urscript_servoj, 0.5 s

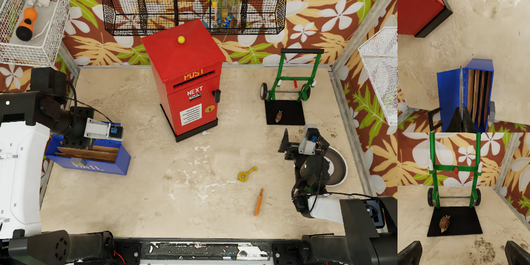R joints 4 85 11 66 13 -2, 360 -315 123, 98 -15 -15, -14 -99 8, 92. L joints 5 85 97 -86 12 102, 293 295 258, 27 -19 -95, -95 12 -29, 3. Camera -5 10 855, 45 2 -89, 1 -100 -2
servoj([0.0683, 1.4821, 0.1885, 1.1504, 0.2193, -0.0374]) # right
rq_move(0) # right
servoj([0.0957, 1.4846, 1.6881, -1.5041, 0.2088, 1.7830]) # left
rq_move(247) # left

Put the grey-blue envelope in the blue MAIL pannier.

servoj([0.1400, 1.5465, 1.7289, -1.5537, 0.1321, 1.8354]) # left
rq_move(255) # left
